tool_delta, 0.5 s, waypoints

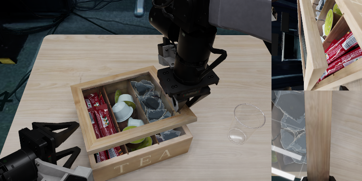R 105 419 329, 1 100 -1, 94 -1 34, 24. L -116 428 246, 62 35 70, -6 91 -40, 57. Camera 552, 1 75 66, 100 -1 0

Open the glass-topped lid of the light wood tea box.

R495503493501497500476 L500500500500500500499
